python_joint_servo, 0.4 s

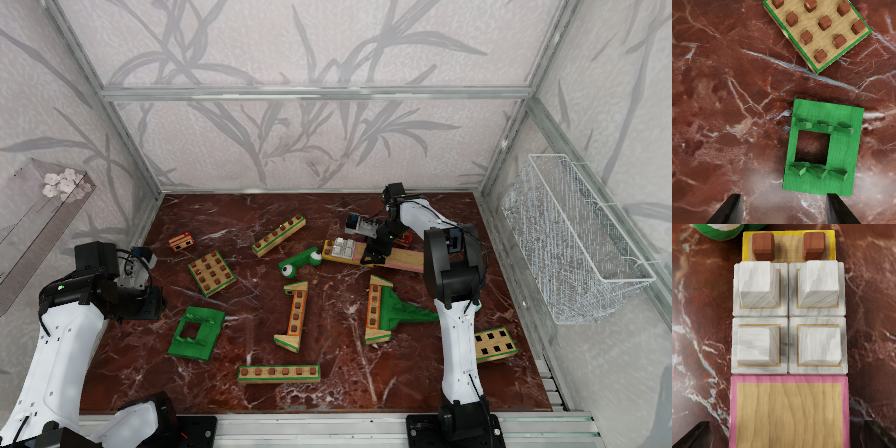R joints 10 134 106 -51 -28 -65, 468 -144 41, 8 50 -86, 98 -20 -3, 82. L joints 17 60 53 -60 7 16, 229 355 172, 42 1 -91, 0 -100 -1, 47. Camera -130 -57 876, 64 0 -77, 0 -100 -1
right.servo_j([0.167, 2.347, 1.844, -0.886, -0.494, -1.143])
right.gripper.move(0.082)
left.servo_j([0.299, 1.039, 0.927, -1.043, 0.115, 0.275])
left.gripper.move(0.047)

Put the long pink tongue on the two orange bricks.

right.servo_j([0.153, 2.300, 1.918, -1.064, -0.417, -1.160])
